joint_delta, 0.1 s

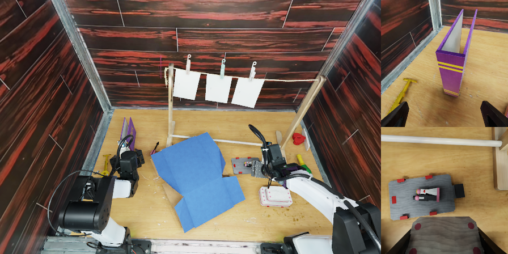R joints 18 78 43 -24 12 17, 319 -252 86, 52 -6 -85, -9 -100 2, 74. L joints -1 91 23 41 -26 -8, 376 367 87, 82 41 -41, 42 -91 -7, 91. Camera -101 53 893, 63 2 -78, 3 -100 0

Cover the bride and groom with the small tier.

R536511407810579510497 L500500500500500500501
